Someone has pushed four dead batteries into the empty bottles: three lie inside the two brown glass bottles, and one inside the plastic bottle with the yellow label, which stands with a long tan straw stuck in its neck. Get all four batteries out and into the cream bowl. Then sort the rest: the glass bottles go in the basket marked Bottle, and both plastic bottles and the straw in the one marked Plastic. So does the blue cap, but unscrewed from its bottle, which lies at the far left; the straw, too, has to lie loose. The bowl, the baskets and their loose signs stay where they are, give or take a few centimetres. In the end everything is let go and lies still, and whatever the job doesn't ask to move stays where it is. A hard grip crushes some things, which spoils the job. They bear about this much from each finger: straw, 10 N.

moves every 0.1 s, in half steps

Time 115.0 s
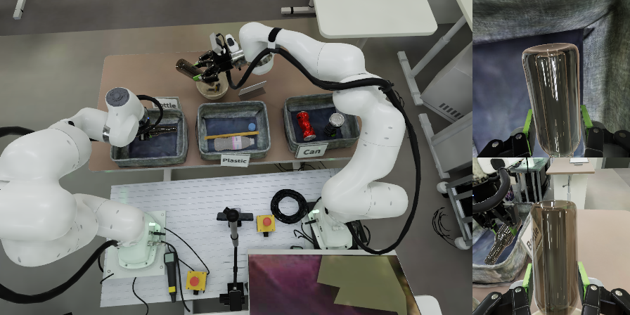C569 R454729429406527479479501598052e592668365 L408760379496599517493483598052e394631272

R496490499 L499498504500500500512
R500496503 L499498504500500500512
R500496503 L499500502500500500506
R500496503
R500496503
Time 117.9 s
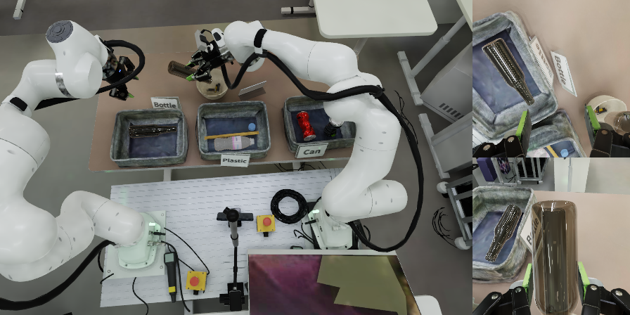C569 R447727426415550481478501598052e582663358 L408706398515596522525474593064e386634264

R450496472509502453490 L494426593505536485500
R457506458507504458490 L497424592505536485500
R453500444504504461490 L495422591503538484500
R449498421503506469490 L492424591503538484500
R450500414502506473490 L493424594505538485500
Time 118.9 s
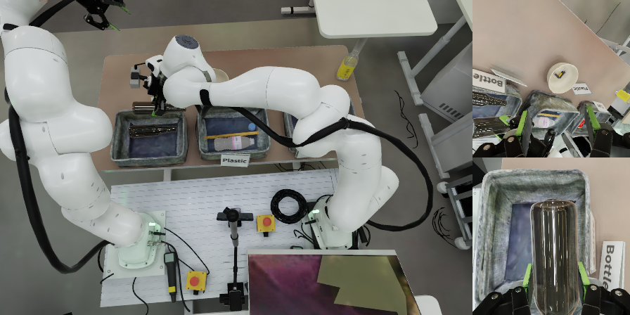C569 R420728383451586487487508599052e556658336 L406674440547587513564456563064e400639317

R451506413500506479490 L496488499
R457524428502506483490 L501498496
R462540440502506486490 L501500496
R472566460502504491490
R477580469501502493490 L500498497
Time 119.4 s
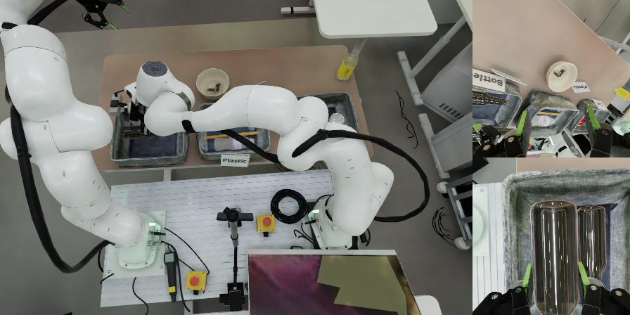C569 R410740365463592488491510599052e546665331 L406673440548587512564456563064e400640318

R486592485
R489596491
R494576495
R498560496
R498528499
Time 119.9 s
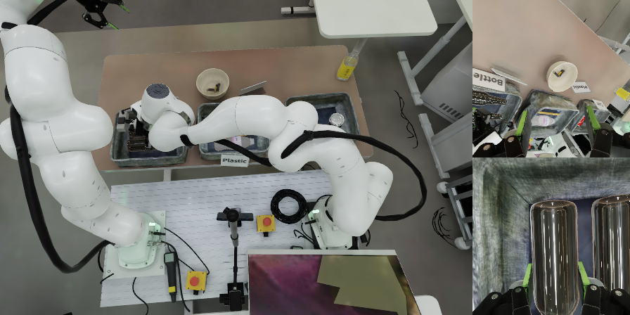C569 R408760361464592488492510599052e541672332 L406673439547587512564456563064e400640318

R500516500
R499504504
R499500504
R499498504502500501514
R500496503502500501511
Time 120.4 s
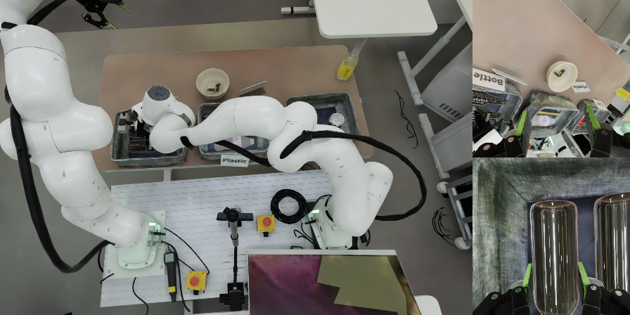C569 R408762362464592488492510599055e541672332 L406673439547587512564456563064e400640318

R500496503503502500511
R502498501503500500506
hold
hold
hold
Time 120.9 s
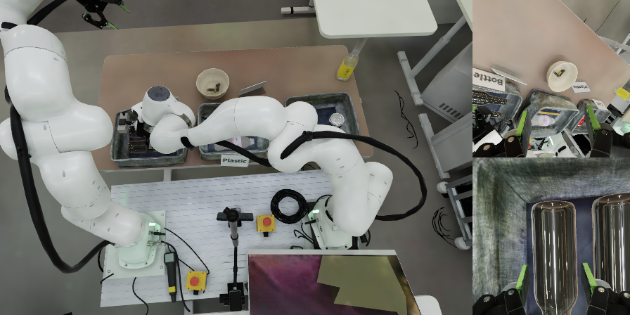C569 R408762362464592489492509599064e541672332 L406673439547587512564456563064e400640318

hold
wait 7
R506484500
R510468501
R523428501
R534402500
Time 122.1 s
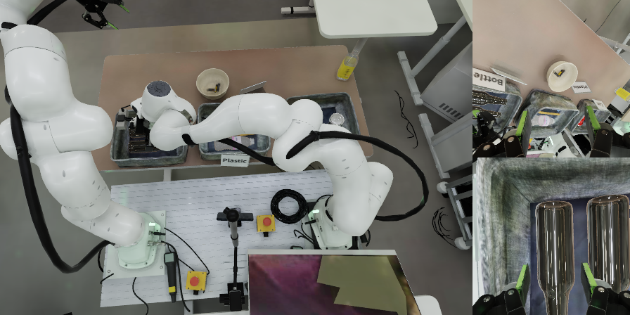C569 R411752362463592490492508599064e545666331 L406673439547587512564456563064e400640318

R546394505497502497500
R552408508
R560432520498500493524
R568444525498500490524
R583460535498502487522
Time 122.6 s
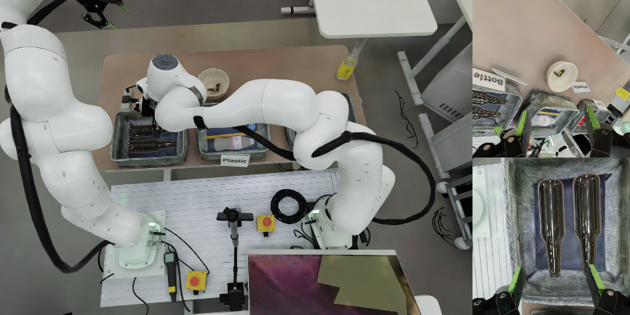C569 R426731368469594490494509599080e556653328 L406673439547587512564456563064e400640318

R591474542498502487512
R601490548497502485500
R603494552499502483500
R606496552500502482500
R604496551500502482500
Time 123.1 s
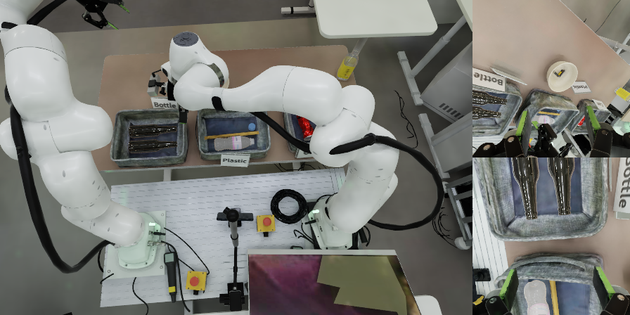C569 R453728381483598490498510599088e566646327 L406673439547587512564456563064e400640318

R603496552497502482500
R603496555497502482500
R605496556499502483500
R603496552500502482500
R606494552500502482500
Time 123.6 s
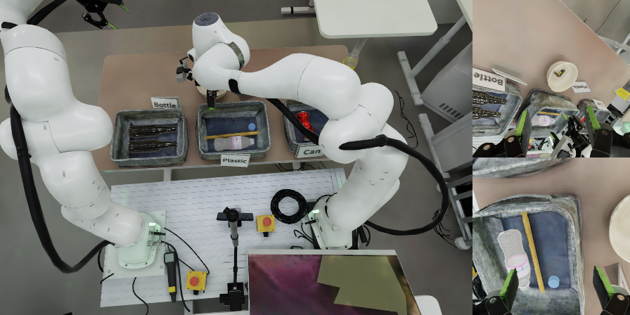C569 R481727396499599489503511599088e573643328 L406673439547587512564456563064e400640318

R605496553499502483500
R603496555499502483500
R605496553499502480500
R602494554499502480500
R600492555499502483500
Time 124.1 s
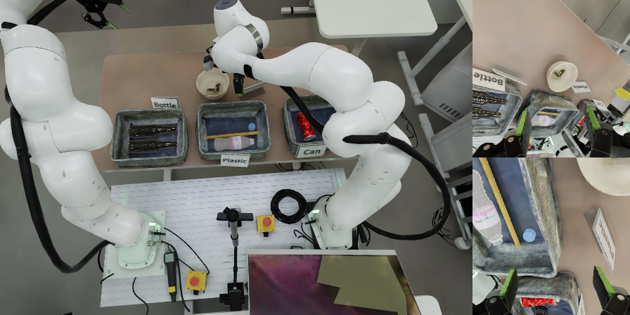C569 R509726410516598488507511599088e577643330 L406673439547587512564456563064e400640318

R602496556499502483500
R602498556499502480500
R602502556498502477500
R601502558498502477500
R602506556498504477500
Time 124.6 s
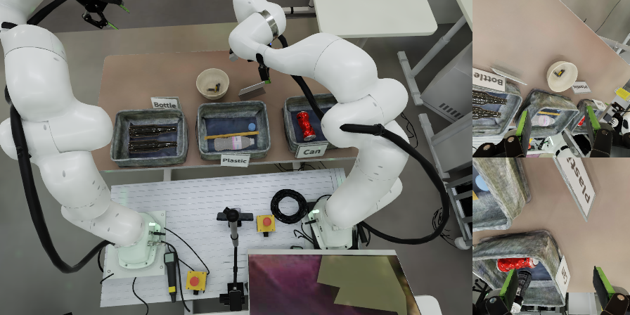C569 R537726425534593487512509599088e579645336 L406673439547587512564456563064e400640318

R600506555500504476500
R600510555498502475500
R599512557498502472500
R602512559499504473500
R602510559499504473500
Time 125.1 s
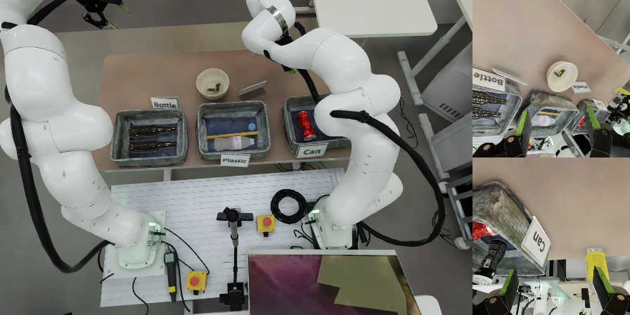C569 R565729440555583485517506598088e578652345 L406673439547587512564456563064e400640318

R602508556498504475500
R600510555497504473500
R601512558497504473500
R601512558499504473500
R598508558499504473500
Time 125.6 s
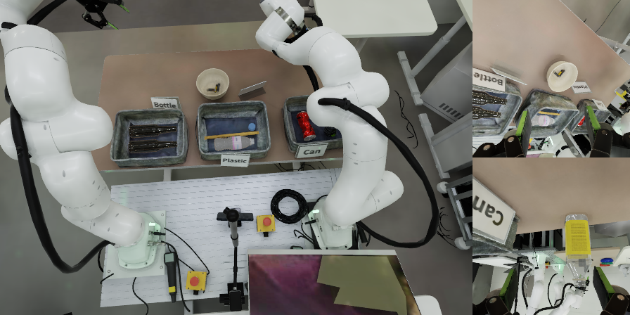C569 R592732454572567482522502597088e577662356 L406673439547587512564456563064e400640318

R596510554498504475500
R568508540497504482500
R543504527499502489500
R512496510
R500496503
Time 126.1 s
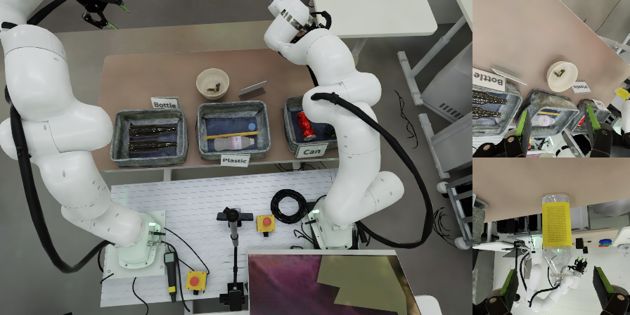C569 R606734461580557480524500597088e577671362 L406673439547587512564456563064e400640318

hold
hold
hold
hold
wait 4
R511508496
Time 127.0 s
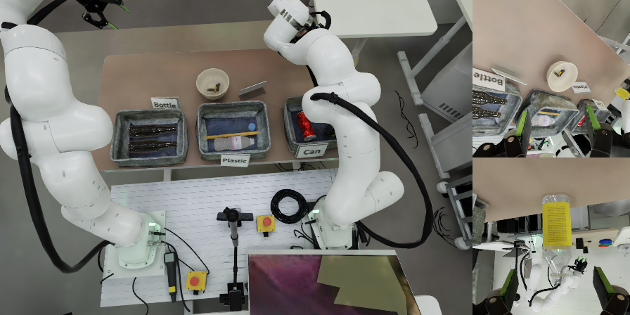C569 R606734461580557480524500597088e578670362 L406673439547587512564456563064e400640318

R521514494
R549534489500496500500
R567546487502494501500
R581554483502492501500
R578550483502494501500
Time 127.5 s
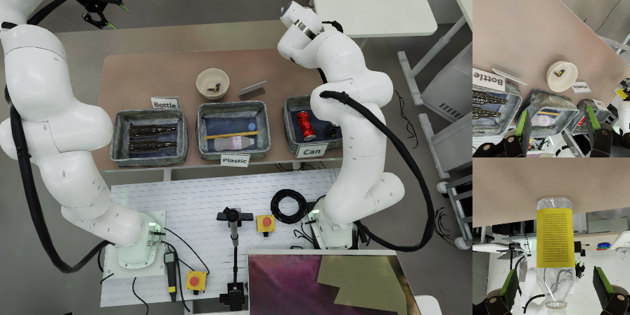C569 R620743459580558482521501598088e582665360 L406673439547587512564456563064e400640318

R557538486
R540530490501496498500
R520516496
R512510495
R507504498502500501460
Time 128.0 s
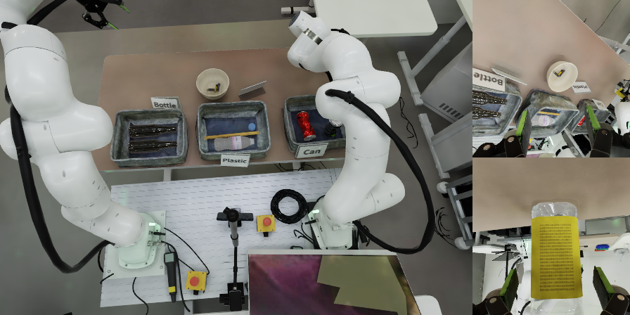C569 R629749457580557484520501598087e585662359 L406673439547587512564456563064e400640318

R503502500502500501460
R500500500500500500460
R497500497500500500460
R498500499500500500460
R498502499500500500460
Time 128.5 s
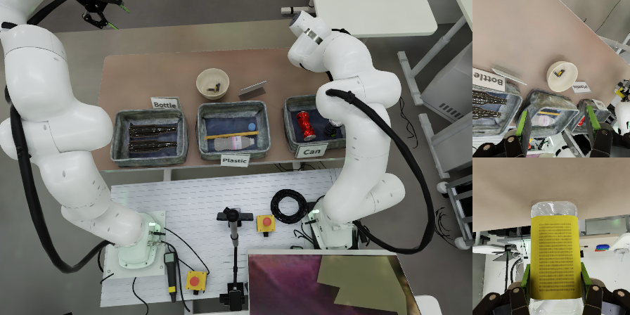C569 R629749457580557484520500598055e586662359 L406673439547587512564456563064e400640318

R498502499500500500460
R498502499500500500460
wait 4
R500484500
R500466500
R500422500
R502392501
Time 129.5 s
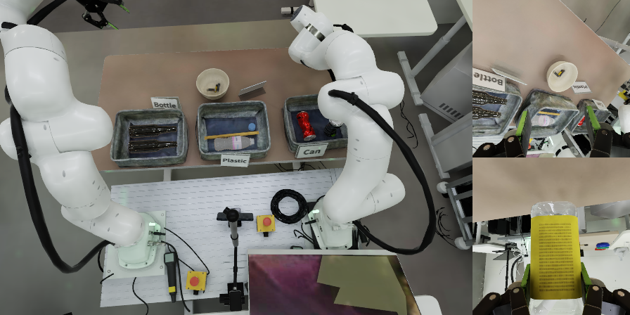C569 R628740457580558484520500598055e586660357 L406673439547587512564456563064e400640318

R502406501
R502440501
R503480503
R503488503
R503492503
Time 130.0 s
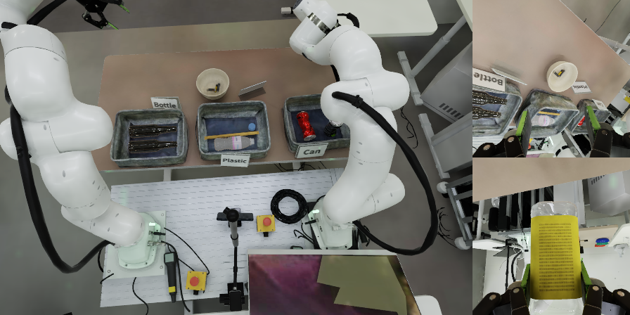C569 R628730456580558483520500598055e587657354 L406673439547587512564456563064e400640318

R503492503
R503492503
R503492503
R502494501
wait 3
R483498498500498506490
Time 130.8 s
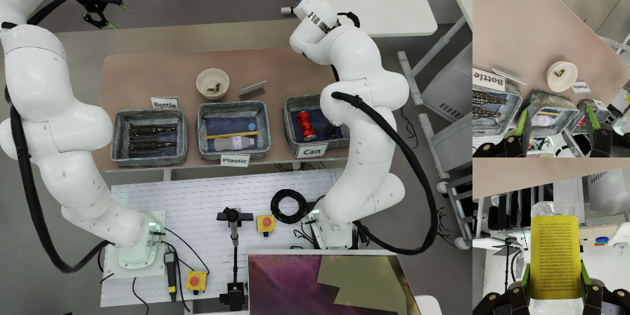C569 R628729457580558484520501598055e586656354 L406673439547587512564456563064e400640318

R466498494499498510490
R424496487500496521490
R399496479499496528490
R382494477500494534490
R386496476500494534490
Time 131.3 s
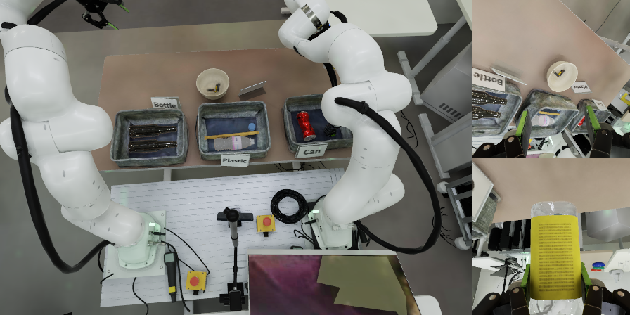C569 R605728453566574487514505599055e585652349 L406673439547587512564456563064e400640318

R386498478500494534490
R384498479500494534490
R381496479498494533490
R384494479500494534490
R385496480500494534490
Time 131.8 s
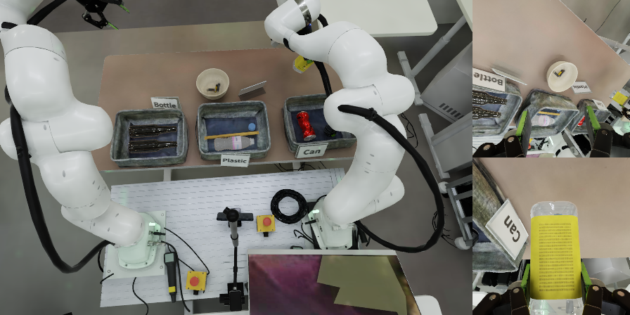C569 R574727448542590489506509599055e584649344 L406673439547587512564456563064e400640318

R384494479500494534490
R384496479498496533490
R382496480500496534490
R384498481498494536490
R382500480498494536490
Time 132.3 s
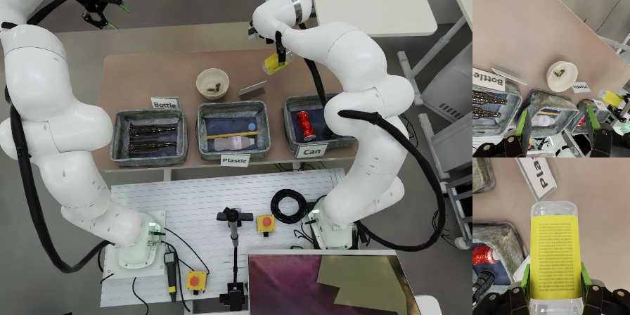C569 R543726443513599490498511599055e583647342 L406673439547587512564456563064e400640318

R384504479500494534490
R382506480500494534490
R384508479500494534490
R382508480500496534490
R382510480498496536490
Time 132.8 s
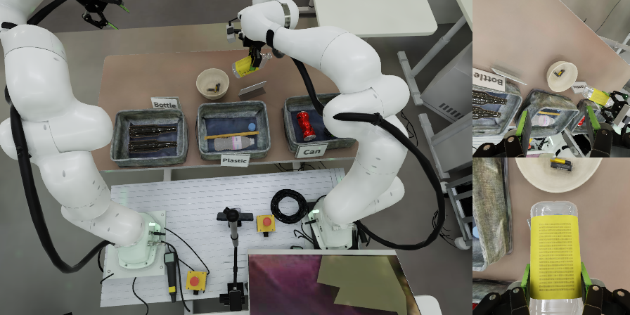C569 R512728438484598489489509599055e581648342 L406673439547587512564456563064e400640318

R382512480497494534490
R384510481500494534490
R383508483500496534490
R379506480498496536490
R384508481498494536490
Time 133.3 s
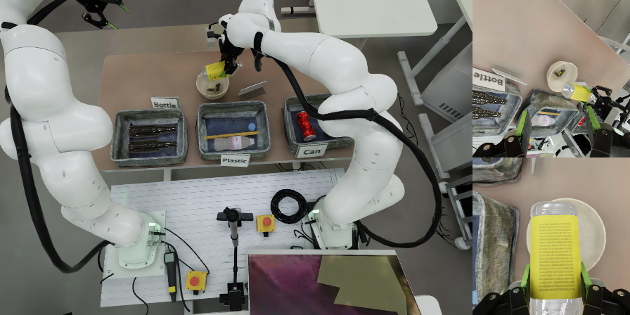C569 R481731433456589486480505598055e578651345 L406673439547587512564456563064e400640318

R383508483498494536490
R384506481498496536490
R401506486496496539490
R418506490494498540490
R453508496492500546490
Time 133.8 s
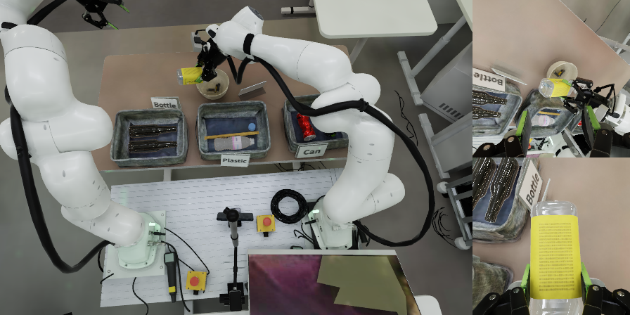C569 R456733429430569481475501597055e576659352 L406673439547587512564456563064e400640318

R470506498490500552490
R494506498487500552490
R503502503487500549490
R507496501489500546490
R508492499489502543490
